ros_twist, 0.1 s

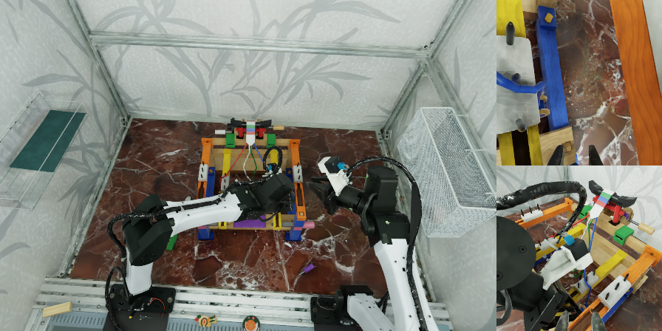R 266 -176 297, 59 72 -37, 78 -63 0, 16. L 297 -122 138, 51 -48 -71, -11 -86 50, 17. Camera -155 -23 967, 57 3 -82, 6 -100 0

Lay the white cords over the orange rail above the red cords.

right_twist: {linear: {x: 0.000, y: 0.000, z: 0.000}, angular: {x: 0.00, y: 0.00, z: 0.00}}
right_gripper: {position: 0.016}
left_twist: {linear: {x: -0.017, y: 0.013, z: 0.015}, angular: {x: 0.00, y: 0.00, z: 0.00}}
left_gripper: {position: 0.016}
